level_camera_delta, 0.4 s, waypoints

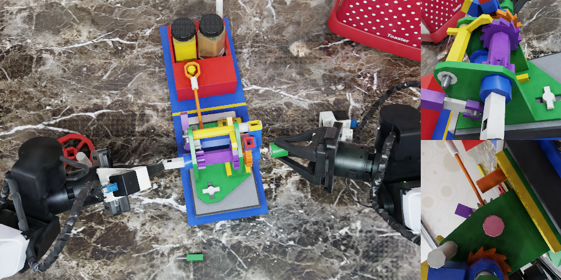R 115 751 271, -92 26 28, 8 86 -51, 25. L -95 745 235, 89 29 35, 22 41 -89, 0. Camera 853, -1 93 36, 100 1 0

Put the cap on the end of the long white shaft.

R500499502501501500475 L500500500
